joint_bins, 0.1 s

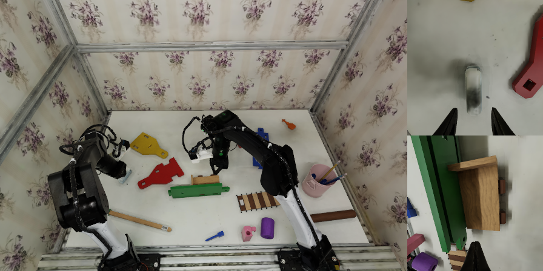R joints 37 140 133 -93 -17 -50, 312 0 96, -29 14 -95, 96 -4 -29, 0. L joints 21 99 68 -48 11 45, 335 398 67, 23 -12 -97, -42 -91 1, 40. Camera -149 59 875, 64 -2 -77, -2 -100 0

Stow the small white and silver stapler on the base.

128 128 128 128 128 128 1 127 131 126 134 128 127 111
